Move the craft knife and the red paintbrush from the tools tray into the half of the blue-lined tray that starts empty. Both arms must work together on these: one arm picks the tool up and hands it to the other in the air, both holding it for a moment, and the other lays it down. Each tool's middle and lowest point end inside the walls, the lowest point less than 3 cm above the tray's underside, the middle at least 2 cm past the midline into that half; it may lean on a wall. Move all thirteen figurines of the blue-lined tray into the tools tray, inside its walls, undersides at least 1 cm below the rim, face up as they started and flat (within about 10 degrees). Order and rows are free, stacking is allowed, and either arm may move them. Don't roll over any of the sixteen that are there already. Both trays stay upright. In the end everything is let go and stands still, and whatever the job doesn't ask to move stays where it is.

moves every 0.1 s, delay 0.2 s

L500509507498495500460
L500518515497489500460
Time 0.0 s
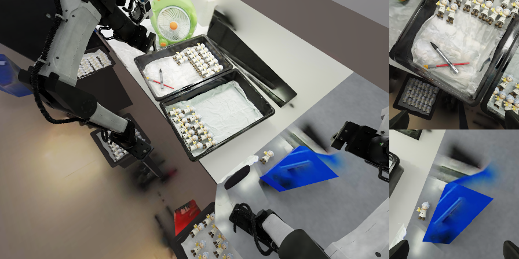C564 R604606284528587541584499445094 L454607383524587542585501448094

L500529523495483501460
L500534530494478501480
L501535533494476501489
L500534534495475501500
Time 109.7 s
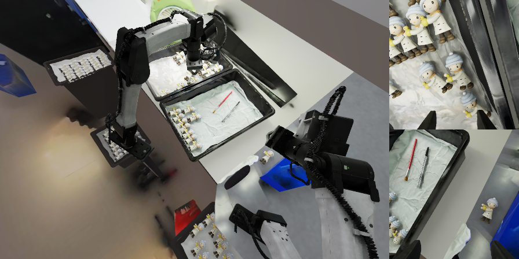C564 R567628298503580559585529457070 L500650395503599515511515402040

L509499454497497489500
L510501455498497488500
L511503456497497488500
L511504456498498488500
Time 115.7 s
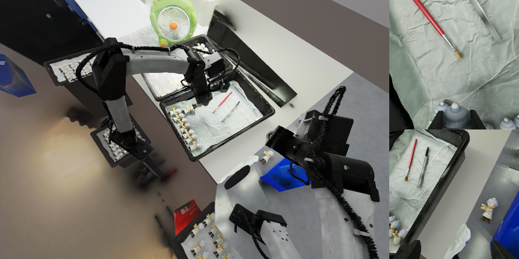C564 R567628298503580559585529457070 L513655358524597506522500403026

L473484531497499505490
L475492533497500505490
L478495535497500503490
L482494536498500501490
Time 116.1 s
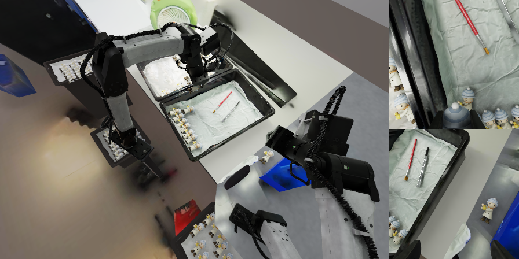C564 R567628298503580559585529457070 L507646371521597508531501405026

L485494536498500500490
L486495536499500499490
L487496537499500499490
L486497537499500499490
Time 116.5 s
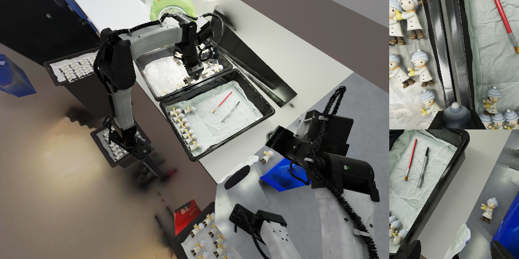C564 R567628298503580559585529457070 L502646385519598508536501407026

L487498537498499499490
L487499537498499499490
L488502535498499499490
L488504534498499500490
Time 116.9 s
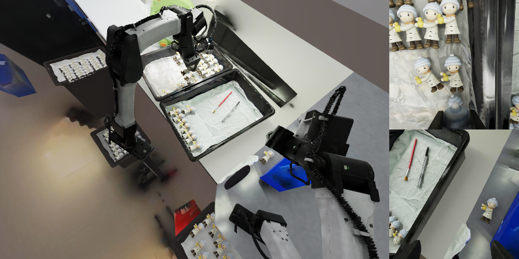C564 R567628298503580559585529457070 L498648400519598510541501409026

L488507533498499500490
L489510533498499499490
L490516530498499499490
L491521526
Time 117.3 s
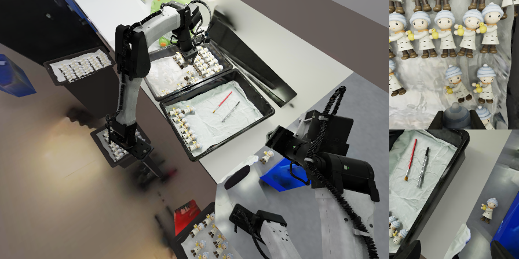C564 R567628298503580559585529457070 L495651414518598511545501411026

L495513515
L498513514500501498490
L501510515502501497490
L502510518502500497490
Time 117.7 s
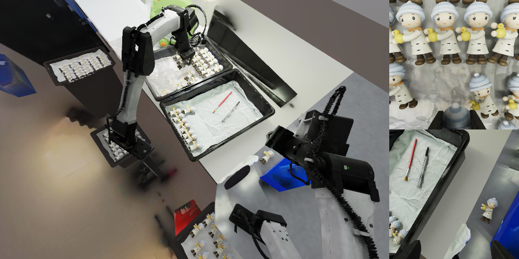C564 R567628298503580559585529457070 L492660421515599507548499412026

L501508516502500497490
L501508512502500497490
L502505508502501497490
L503505505502501497490
